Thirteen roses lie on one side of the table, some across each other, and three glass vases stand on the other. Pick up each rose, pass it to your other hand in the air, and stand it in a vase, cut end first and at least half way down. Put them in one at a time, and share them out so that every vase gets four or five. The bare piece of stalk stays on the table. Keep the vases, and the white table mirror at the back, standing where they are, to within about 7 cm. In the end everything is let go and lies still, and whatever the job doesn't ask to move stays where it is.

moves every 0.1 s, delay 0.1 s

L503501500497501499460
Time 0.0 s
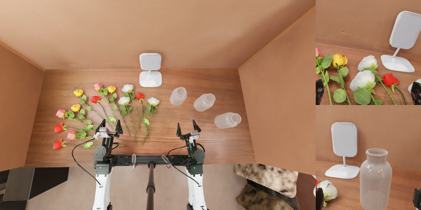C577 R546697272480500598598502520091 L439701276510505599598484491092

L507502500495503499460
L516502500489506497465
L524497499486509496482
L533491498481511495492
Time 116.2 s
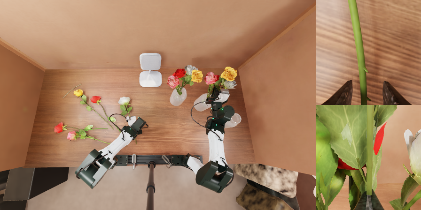C577 R588683321505515599600502494002 L468749263499598519598497519034

R504533492495501502525 L495506498
R504527492495501502525 L496506498
R504522491496501502516 L496506498
R504520490496501502500 L497505498
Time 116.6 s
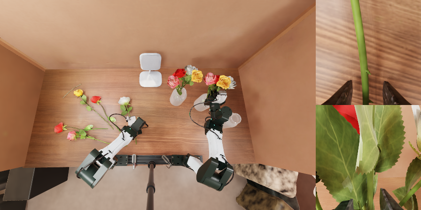C577 R588688321505516599600502494025 L467749263499598519598498520034

R503519485496501502500 L498503499499501500466
R503516479496501502500 L500501500499501499466
R502512468497501501500 L501500499499500499491
R501504459
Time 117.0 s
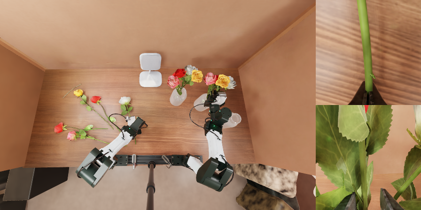C577 R589691318506519598600503494025 L466750263498598518598498519004

R497498451 L501495499
R493498447 L501490500
R484497445500498501524 L503478503
R478497444500497501524 L505466506502500498497
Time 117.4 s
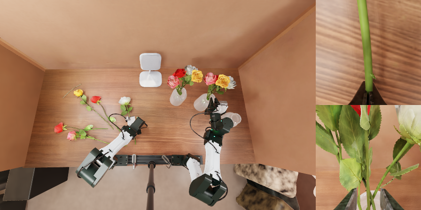C577 R587687304506519598600502493032 L465750262497599516598500519004

R471498449501496501512 L514457517508502493497
R466498455501495501500 L520452526513505489497
R462499467500492502500 L527452536518508485497
R458499477499490503500 L530455540520512483497
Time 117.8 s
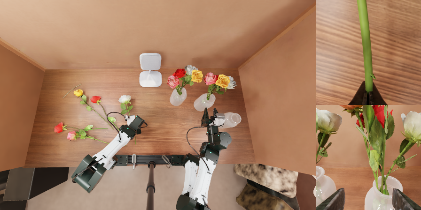C577 R577681288503516599600502497050 L468741264503598519598494517004

R455495489498487505500 L535457546525516481497
R454487497498486505500 L538456550529519481497
R453475502499486505500 L535452547531521483497
R453467504499486505500 L529452539531521486497
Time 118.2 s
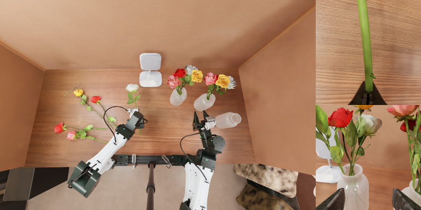C577 R558677284483517597598504517050 L480729280528586543595470498004

R454468503497487505500 L524450530532521489497
R455471501496488505500 L521448525533521491497
R454472497497488505500 L517444520535520493497
R454472494497488505500 L514441516536518495497
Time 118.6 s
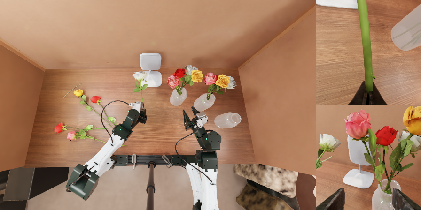C577 R539665284461517590592508538050 L490713294551559563586461467004

R455473490496488504500 L511439509537517498497
R455473488496488504500 L509437504537515499497
R458474485496489503500 L505439498537513501497
R460476484496490503500 L502441494537512502497
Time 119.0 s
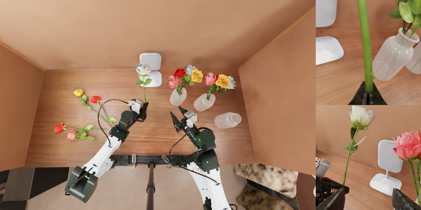C577 R521655279442519580582511556050 L494693300565526572576475441004

R468480485497493503500 L500450491531509503497
R475484487497495503500 L500458489527507503497
R486492492496498502500 L501469489520506502497
R493495496497500501500 L500476491514504502497
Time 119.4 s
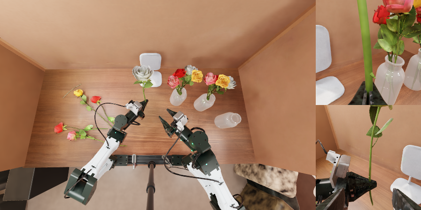C577 R507648274431520570573514567050 L494678300571502571571496429004

R499499500498502501500 L500484492508503501497
R502499501499503501500 L500486493506502500497
R504500502499503501500 L499487494505501500497
R504500502499503501500 L499487495504501499497
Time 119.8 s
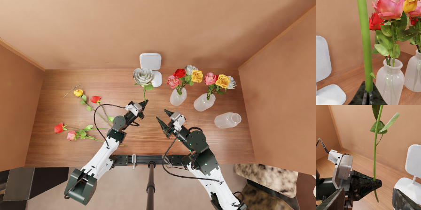C577 R505648273430521569572515568050 L494677299572499569569502428004

R504500502499503501500 L499487495504501499497
R504500502498503501500 L499487495504500499497
R503500501 L499490496503500499497
R503499501 L500494498
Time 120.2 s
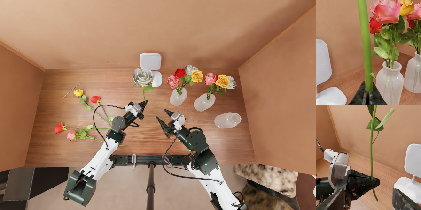C577 R506648273431521569573516567050 L494674298573497569569503427004

hold
hold
hold
hold
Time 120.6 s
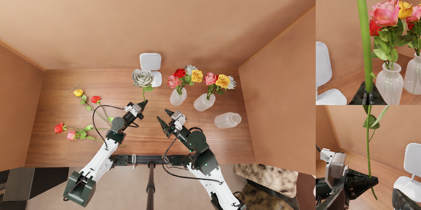C577 R506648273432522570573517566050 L494673298573497569569503427004

R497499503502500501500
R494499507503500502500
R486500515506501504500
R479506522506501505500
R471516529504501504500
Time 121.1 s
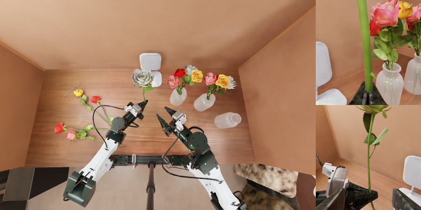C577 R504641276431509572573514567050 L494673298573497569569503427004

R466523534503501504500
R463526537501501502500
R462530538499501500500
R467523532
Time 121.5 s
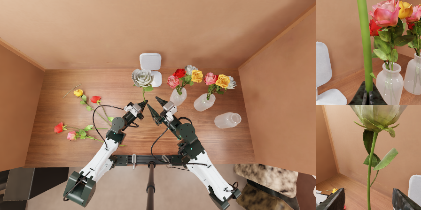C577 R494641288432498573572514568050 L494673298573497569569503427004

R471517528
R478506520499501500480
R484497514501501502480
R490496507501500502490
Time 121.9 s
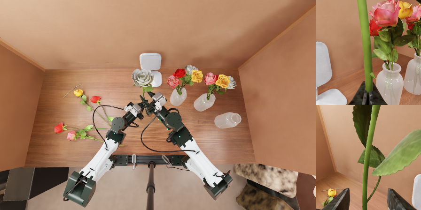C577 R485647297432500574573514567035 L494673298573497569569503427004

R493499505
R495501502
R495501501
R496501501
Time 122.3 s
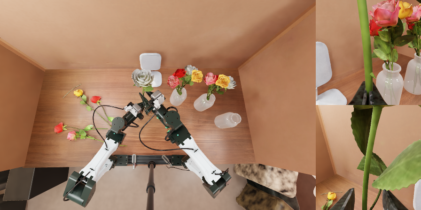C577 R484646299433499574573515567030 L494673298573497569569503427004

R496501501
R496502500500500499470
R497501500500500500470
R499499500501500500491
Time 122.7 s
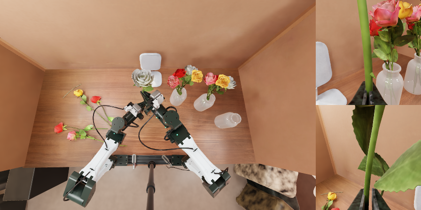C577 R483646299432499574573515567007 L494673298573497569569503427004

hold
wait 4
L497499497500500500531
R501499500 L493499493501500499531
R505494498 L486502489499499499518
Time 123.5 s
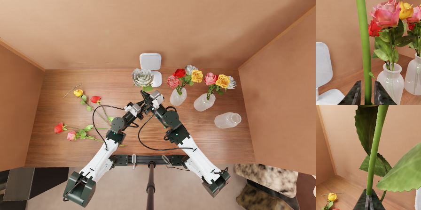C577 R483646299432498574573515567003 L493672297572495569569504428025

R509489496 L479510488496498500500
R521481496500501500498 L471521494489495499500
R531472495501502501498 L466528499485493498500
R549465500502506502498 L460536510478488495500
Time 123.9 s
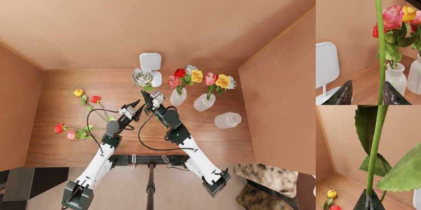C577 R485646299434502575574515565003 L486672295569497573573502431034

R558462502503508502498 L457541517473485494500
R568471509503510502498 L453544522470481491500
R571481514502512502498 L449540525470478490500
R574491515500513501498 L446535525471475488500
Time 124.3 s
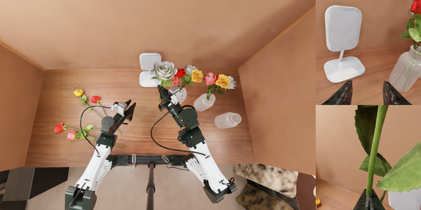C577 R506637304445500584583515554003 L471687300555519581583481448034

R574495512499513501498 L443532522472473488500
R576494506500514501498 L442531515474471488500
R577493500500514501498 L441531510474470488500
R577495493500514501498 L440530504475469487500
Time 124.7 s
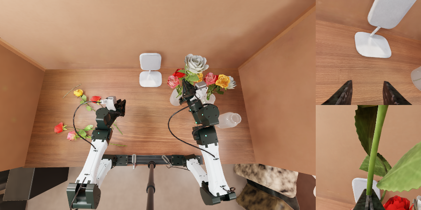C577 R534636311465501594593516534003 L452700305535544583590461483034

R576497490499514501498 L440529500476469487500
R573498484499514501498 L442528493476468488500
R572500479499514502498 L444528488476468488500
R570500473499514502498 L446526482477467489500
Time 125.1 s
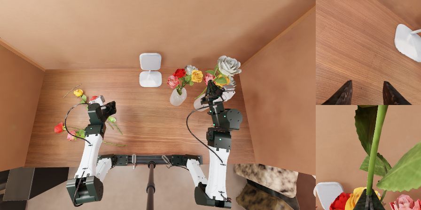C577 R563635310488502599598517512003 L434712303515566574584452525034

R568501468499515502498 L447524478478466489500
R564504463498515503498 L450522473478466489500
R563505459498515503498 L452521469478465490500
R559506453498516504498 L456518465478465490500
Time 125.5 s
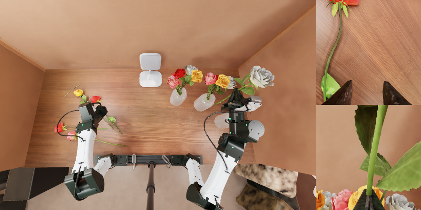C577 R591634300512502599598517488003 L417720293502584555563457564034

R555507450498516504498 L459517462478465490500
R549507447499516504498 L463514459478465491500
R545508447499516504498 L466512456478466491500
R538511458499513505498 L472508458480469493500
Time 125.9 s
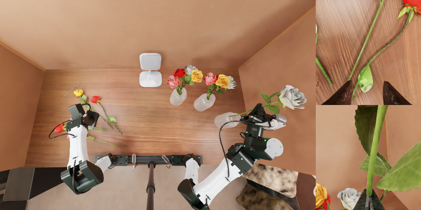C577 R614633282537502593591517463003 L406725279497595530531473591034

R533513470499511506498 L476505462481471494500
R529514491499506506498 L482503470485477496500
R530515506499504505498 L485503476487481497500
R526514519500502504498 L490503484491487499500
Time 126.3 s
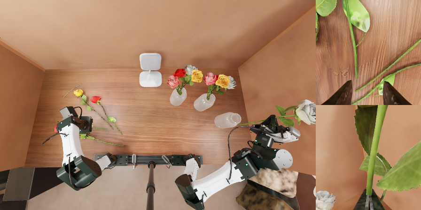C577 R626635273550504587585519450003 L400726267499599511504489599034

R520508524501502503498 L492503490494491500500
R511502520 L494503494496495500500
R506500516 L495503495496496500500
R503498507 L496503496496497500500
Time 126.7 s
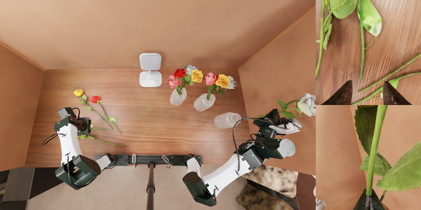C577 R633639280551505586584520449003 L398726265499600508497492600034

R501497503 L496503496496497500500
R499497500 L497503496496497500500
R498497501 L497503496497498500500
R497498501 L498501497
